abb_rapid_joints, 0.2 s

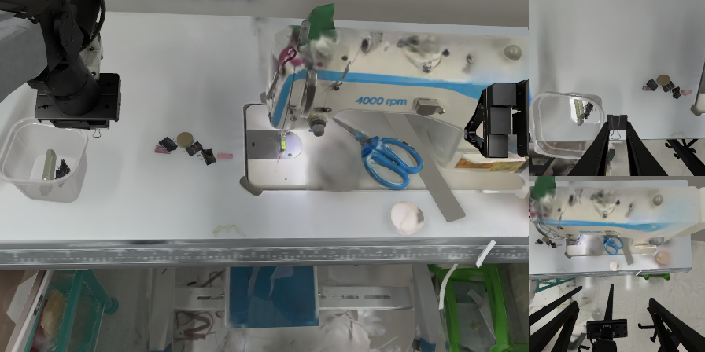R joints -13 78 99 -84 -6 -12, 277 -300 320, 46 -1 -89, -1 -100 0, 93. L joints -10 114 96 -57 -1 -10, 433 178 118, 24 -3 -97, 0 -100 3, 23. Camera 5 2 691, 51 -10 -86, -4 -100 9
T_ROB_R: MoveAbsJ [-13.4,77.7,98.9,-84.0,-5.8,-11.5], vmax, fine, tool0;
T_ROB_R: g_MoveTo 93.2;
T_ROB_L: MoveAbsJ [-9.8,113.9,95.5,-57.2,-0.7,-10.1], vmax, fine, tool0;
T_ROB_L: g_MoveTo 23.4;

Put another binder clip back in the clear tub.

T_ROB_L: MoveAbsJ [0.4,114.5,96.3,-64.8,0.0,1.6], vmax, fine, tool0;
T_ROB_L: g_MoveTo 0.0;
